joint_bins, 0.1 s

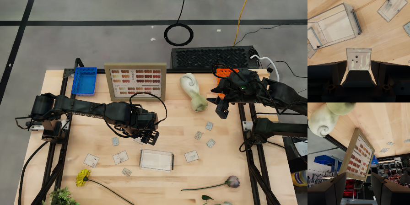R joints -24 47 51 -45 0 1, 109 -225 251, 32 67 -67, -90 43 0, 36. L joints -1 109 89 -59 0 -67, -27 59 139, -2 -21 -98, 43 88 -19, 43. Camera -275 -10 1047, 40 2 -91, 1 -100 -1

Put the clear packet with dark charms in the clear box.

128 128 128 128 128 128 115 126 132 132 127 128 124 0
